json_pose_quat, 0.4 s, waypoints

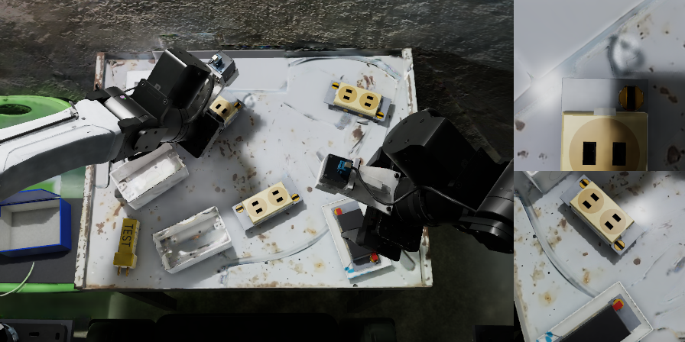R 182 -114 806, 16 51 -84, 96 -27 1, 80. L 355 101 683, 37 -32 -87, -64 -76 0, 39. Camera -1 -8 1504, 31 4 -95, 1 -100 -3
{"right": {"position": [0.182, -0.114, 0.806], "rotation": [0.163, -0.765, -0.580, -0.227], "gripper": 0.080}, "left": {"position": [0.355, 0.101, 0.683], "rotation": [0.090, 0.908, -0.331, 0.239], "gripper": 0.039}}

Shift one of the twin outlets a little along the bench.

{"left": {"position": [0.353, 0.103, 0.679], "rotation": [0.087, 0.907, -0.332, 0.244], "gripper": 0.029}}
